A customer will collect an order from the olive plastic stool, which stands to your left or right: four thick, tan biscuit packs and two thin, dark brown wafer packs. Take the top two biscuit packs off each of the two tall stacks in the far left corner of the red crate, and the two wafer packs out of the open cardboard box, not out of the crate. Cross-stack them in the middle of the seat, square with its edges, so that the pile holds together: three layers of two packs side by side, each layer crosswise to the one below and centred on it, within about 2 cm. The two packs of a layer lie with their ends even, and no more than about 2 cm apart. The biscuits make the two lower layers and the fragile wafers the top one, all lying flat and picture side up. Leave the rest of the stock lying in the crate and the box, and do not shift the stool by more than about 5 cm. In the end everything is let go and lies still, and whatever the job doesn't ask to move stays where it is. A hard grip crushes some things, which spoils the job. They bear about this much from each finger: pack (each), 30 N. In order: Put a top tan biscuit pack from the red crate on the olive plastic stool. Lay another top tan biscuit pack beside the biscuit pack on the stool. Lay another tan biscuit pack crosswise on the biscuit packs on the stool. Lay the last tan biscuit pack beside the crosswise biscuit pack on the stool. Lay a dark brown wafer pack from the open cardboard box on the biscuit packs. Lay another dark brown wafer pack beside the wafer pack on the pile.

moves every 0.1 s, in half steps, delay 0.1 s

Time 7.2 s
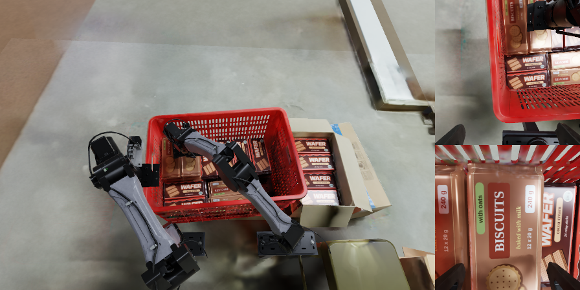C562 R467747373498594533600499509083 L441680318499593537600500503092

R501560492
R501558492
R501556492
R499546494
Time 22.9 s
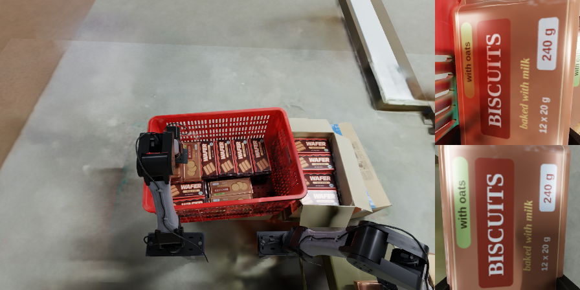C562 R644735231533594500501500400073 L445756370475593529597523510092

R489538507500492502500 L507508509507500489495
R485544512502492504500 L511504507505500479495
R483544512503496506500 L517502506506500469493
R482544514505498507500 L523502507507502463495
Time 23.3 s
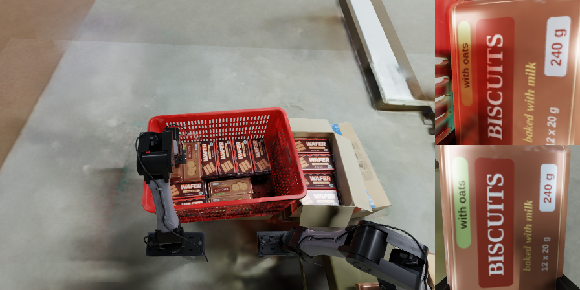C562 R646736230536593499502498400073 L445758370479593530598518512086

R480544515505498509500 L525498507506504469500
R478544515507498511500 L523496507505504479500
R478542517507498511500 L521494507504504485500
R478542517507498511500 L517494506505504489500
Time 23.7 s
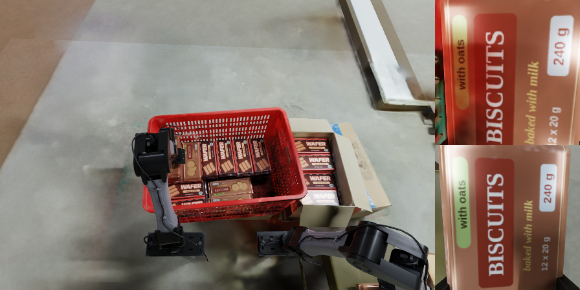C562 R646737230536593499502498400073 L445758370486594530599510512083

R478534515505498509500 L517494506505504489500
R485522510503498506500 L517494506503504490500
R495506505500498502520 L515494506503502492495
R502500500500498498520 L515494506503502494495
